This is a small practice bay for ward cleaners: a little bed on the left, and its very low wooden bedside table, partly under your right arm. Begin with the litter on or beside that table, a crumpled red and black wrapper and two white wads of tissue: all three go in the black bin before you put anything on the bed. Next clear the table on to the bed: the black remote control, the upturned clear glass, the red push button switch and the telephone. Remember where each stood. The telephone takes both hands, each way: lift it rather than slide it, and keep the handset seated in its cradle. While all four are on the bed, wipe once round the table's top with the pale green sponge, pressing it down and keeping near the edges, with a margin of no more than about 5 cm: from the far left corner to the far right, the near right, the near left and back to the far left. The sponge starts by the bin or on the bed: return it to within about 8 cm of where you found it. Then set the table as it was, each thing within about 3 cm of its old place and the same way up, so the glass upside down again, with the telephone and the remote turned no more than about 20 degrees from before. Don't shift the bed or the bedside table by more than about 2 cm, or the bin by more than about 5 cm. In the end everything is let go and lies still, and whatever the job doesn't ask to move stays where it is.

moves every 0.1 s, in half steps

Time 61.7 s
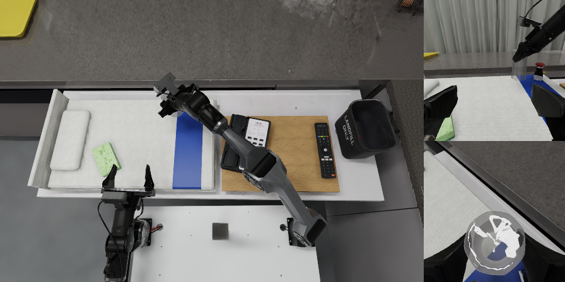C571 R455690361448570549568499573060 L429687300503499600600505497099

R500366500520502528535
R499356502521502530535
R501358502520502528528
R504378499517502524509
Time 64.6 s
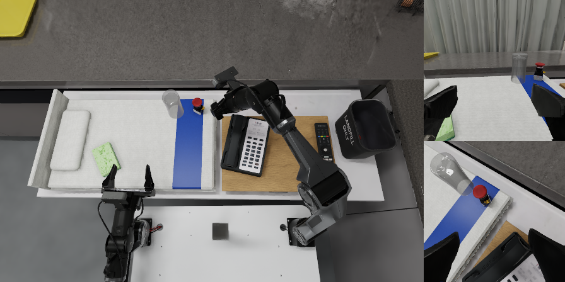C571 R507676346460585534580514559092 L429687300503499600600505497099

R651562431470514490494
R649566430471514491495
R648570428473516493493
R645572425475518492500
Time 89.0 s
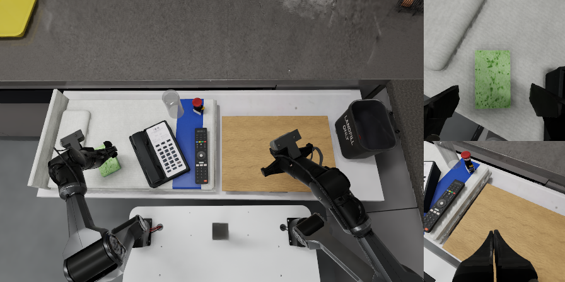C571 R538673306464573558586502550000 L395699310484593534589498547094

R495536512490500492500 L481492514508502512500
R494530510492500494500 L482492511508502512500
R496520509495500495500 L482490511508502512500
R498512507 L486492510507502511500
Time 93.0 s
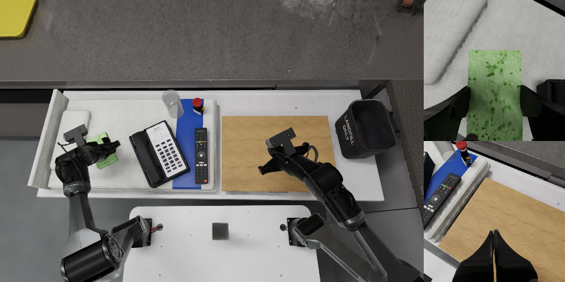C571 R538677307467577555587501550000 L397698316481588543589498545061

L613382519514514490490
L629414525507520488490
L640440532499526488490
L648474532491530490490
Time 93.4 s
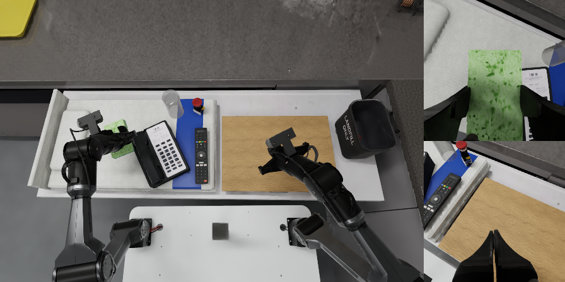C571 R538677307467577555587501550000 L421682322493588548594490532061

L651496529486532494490
L652514525484532500490
L651522523483530505490
L649524521485526506490
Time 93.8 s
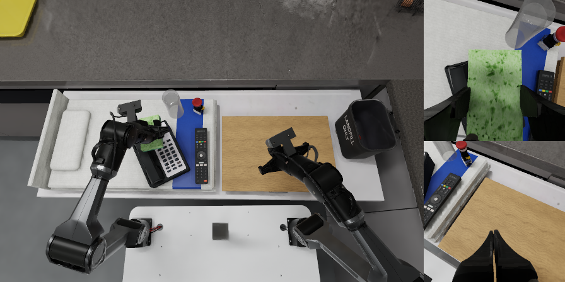C571 R538677307467577555587501550000 L447684326502592539599492514061

L647526522489524507490
L643524521494522508490
L641522521498520509490
L639520522502518506490
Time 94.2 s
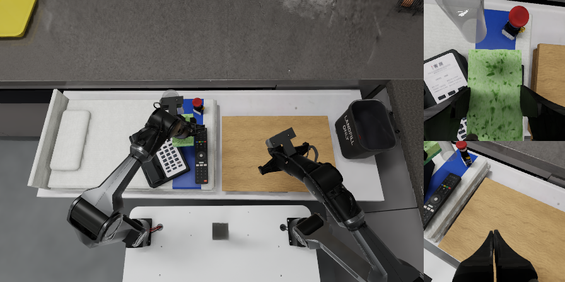C571 R538677307467577555587501550000 L470689330504594533600495502061

L637518524505516505490
L635512531509514504490
L633506540513512501490
L628500550520510499490
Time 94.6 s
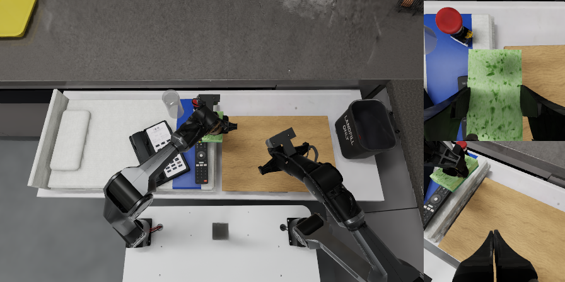C571 R538677307467577555587501550000 L495696335505594534600497493061

L622496560524508496490
L596508556524506496490
L571520553523506494490
L535524536517504495490
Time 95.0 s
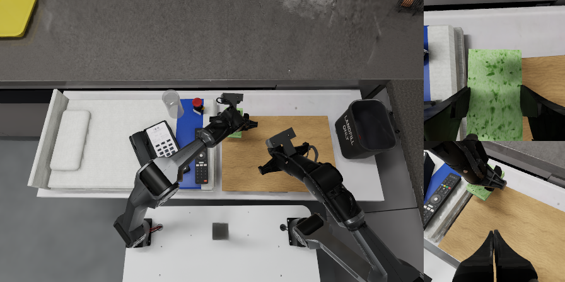C571 R538677307467577555587501550000 L514708344506591540599498489061

L513520525513502496490
L502496514512502497490
L499478511512502497490
L498466509511502495490
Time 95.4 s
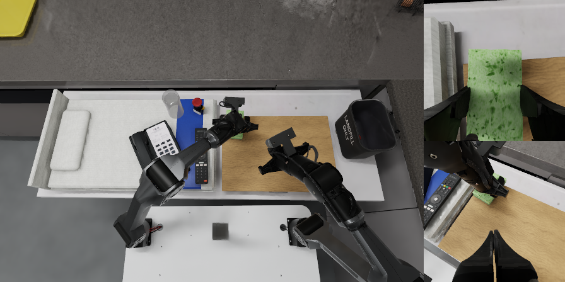C571 R538677307467577555587501550000 L515716346505591540599499489061

L498462509511502495490
L498452509511502495526
L498442509513502494526
L498440509513502494521
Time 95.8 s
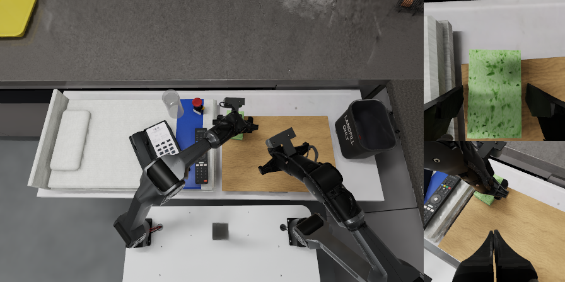C571 R538677307467577555587501550000 L515717346506591541599499489084

L498440509513502494500
L498440509513502494500
L498440509513502494500
L498440509513502494500
L498440509513502494500
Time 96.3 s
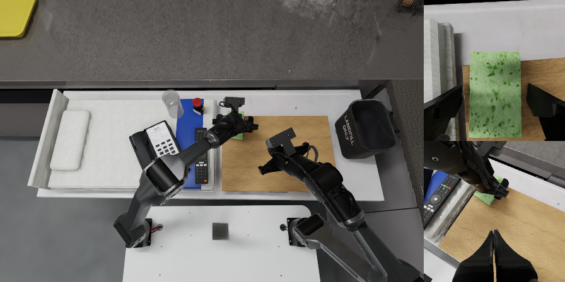C571 R538677307467577555587501550000 L515717346506591541599499489085

L500448506511502495500
L499462504507502496500
L501482502
L500494500
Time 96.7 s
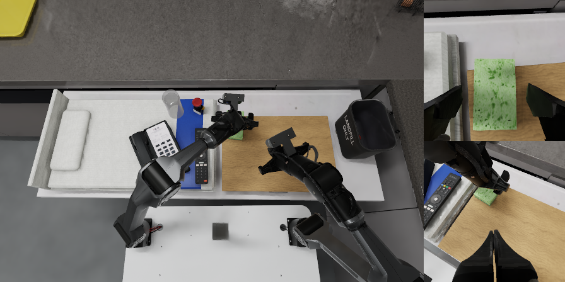C571 R538677307467577555587501550000 L515710347508589545599497488085

hold
hold
L490466486500504500500
L480430472498508501500
L450424439491520507500
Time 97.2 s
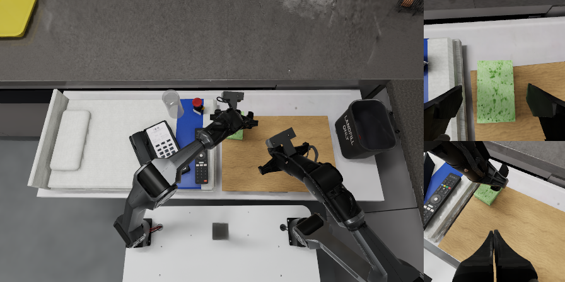C571 R538677307467577555587501550000 L513703345510588546599497484085

L424436411483532513500
L406454393480540516500
L401464390480542516500
L399466391486544510500
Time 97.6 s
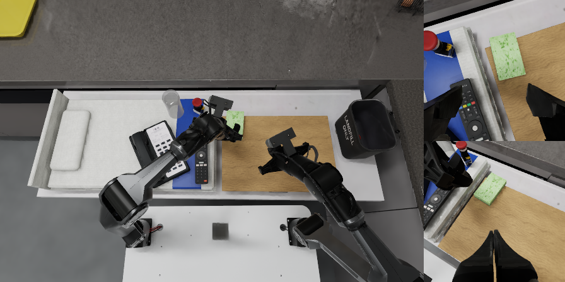C571 R538677307467577555587501550000 L499690329514591539593501462085

L401464390491546505500
R484502525492510500500 L406468393501546498500
R471504552484518502500 L413472395508544492500
R452516582475532501523 L435486416509536489500
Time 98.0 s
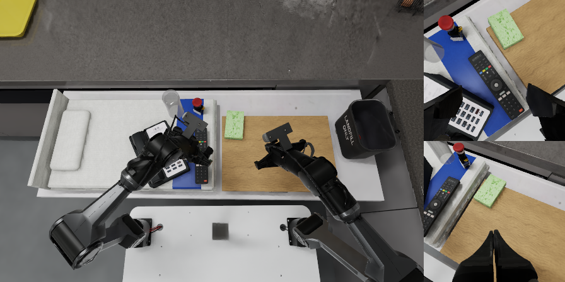C571 R536677310468578554588503547000 L482680313524589538581503442085

R440532599468542498523 L458494439509528487500
R434542607468550496540 L488510470500516492500
R436540607470554496540 L508520490495508495500
R439536602476554496540 L519526503491502498500
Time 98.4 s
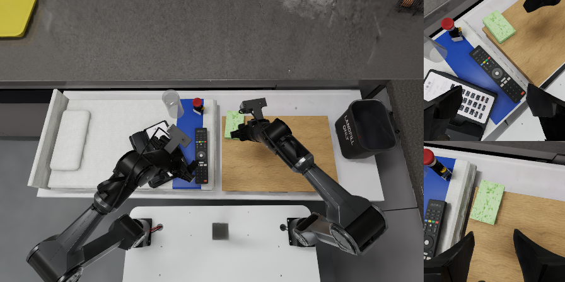C571 R522687331485589542598508518060 L475676305533585541573504432085

R444532596480554495535 L521528507489500499500
R459518576488546495521 L521526507489500499500
R474506557495538495507 L521526507489498499500
R497488526499524496500 L519524507489498499500
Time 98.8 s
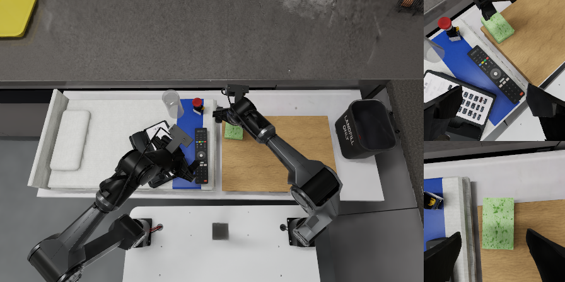C571 R512696345496593537600507494087 L476677305533585540573503432085

R510474506501512498500 L512518505492498500500
R517466495503506497500 L507510502
R519462493
R519464493
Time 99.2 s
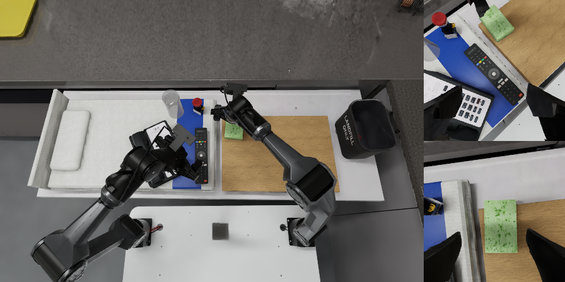C571 R511696346497593536599507491087 L477680305533587537574501432085

R521464492
R517468493
R511474495
R506484498
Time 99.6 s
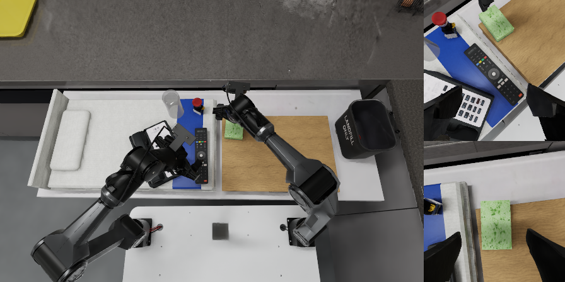C571 R513693345499593537599505490087 L477680305533587537574501433085

R502494499
hold
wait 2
R499528502498500501500
R499554502496498499500
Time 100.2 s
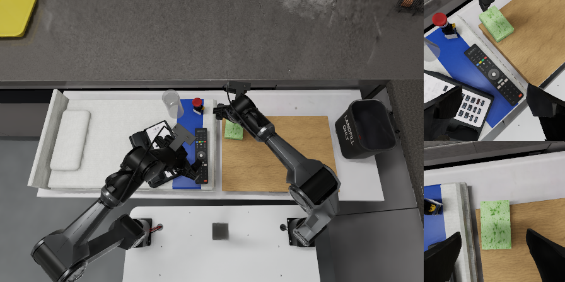C571 R514693345499593538599506490087 L477679305533587538574501433085

R498590507493498496500
R496614509490498494500
R499610511493500496500
R503592510495500497500
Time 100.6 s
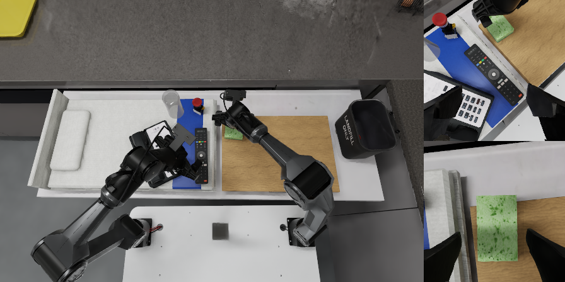C571 R513707345500594534600503491087 L477679305533587538574501433085

R505564509
R505546509
R506532507
R507522504
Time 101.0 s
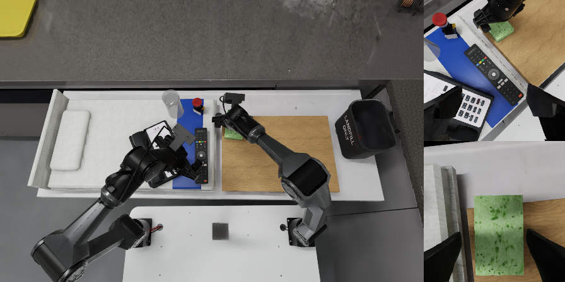C571 R512712347500594535600503492087 L477679305533587538574501433085

R509518502
R508516500
R508516500
R508516500
R506514500498502499460
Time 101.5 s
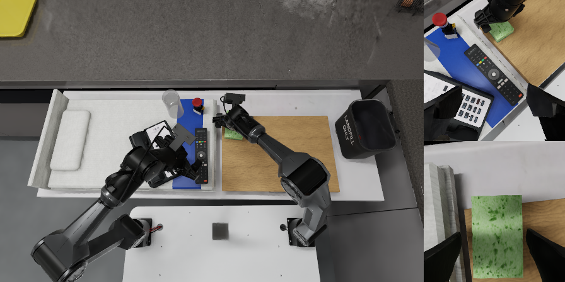C571 R513714347500594534600503491080 L477679305533587538574501433085

R504510499498502499460
R502504499498500501460
R501502498500500500460
R497502497500500500460
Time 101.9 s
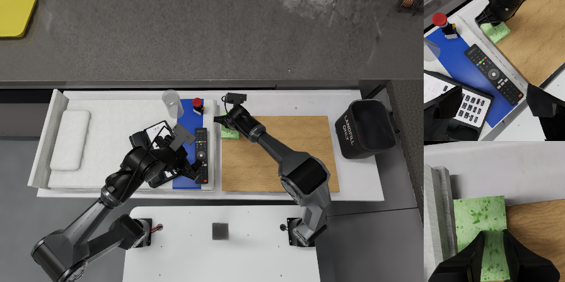C571 R514714347501594534599502490026 L477679305533587538574501433085

R495502495498500501474
R495502497498500501493
R497502497
R497500497
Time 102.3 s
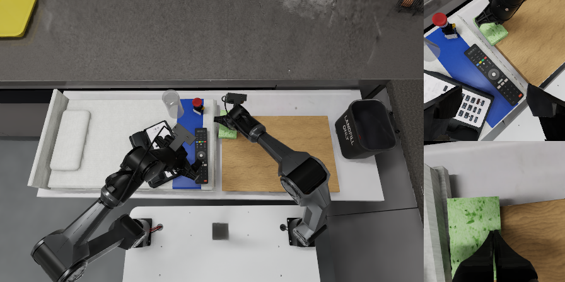C571 R514714347501594534599503490000 L477679305533587538574501433085

hold
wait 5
R494458500502498501500
R486416502505498505500
R466426499505498503530
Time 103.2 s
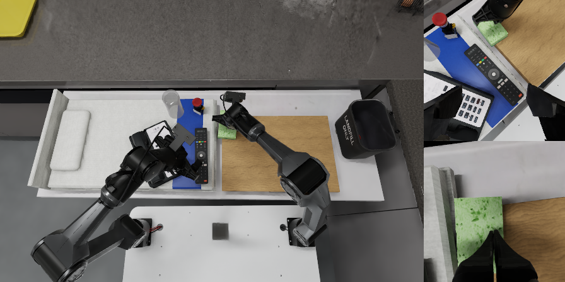C571 R512710347500594533599503490005 L477679305533587538574501433085

R454448498502498501530
R466474499502498499540
R484492500502498499540
R499494502502500499540
